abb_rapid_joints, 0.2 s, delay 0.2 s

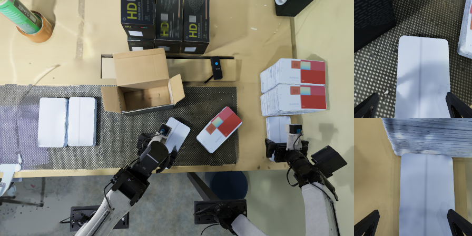R joints -49 93 50 -21 -20 -49, 275 -459 54, 53 -8 -85, 3 -99 11, 94. L joints -40 87 42 -11 0 -13, 277 -1 59, 43 -37 -82, -49 -86 13, 94. Camera 302 10 769, 9 -9 -99, -1 -100 9
T_ROB_R: MoveAbsJ [-49.3,92.9,49.5,-21.2,-20.3,-48.6], vmax, fine, tool0;
T_ROB_R: g_MoveTo 93.8;
T_ROB_L: MoveAbsJ [-39.8,86.7,42.3,-11.1,0.3,-12.8], vmax, fine, tool0;
T_ROB_L: g_MoveTo 93.5;

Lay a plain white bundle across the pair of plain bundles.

T_ROB_R: MoveAbsJ [-50.9,94.5,52.4,-20.6,-21.9,-49.7], vmax, fine, tool0;
T_ROB_R: g_MoveTo 94.6;
T_ROB_L: MoveAbsJ [-41.9,88.2,45.0,-11.2,-1.0,-13.5], vmax, fine, tool0;
T_ROB_L: g_MoveTo 94.6;
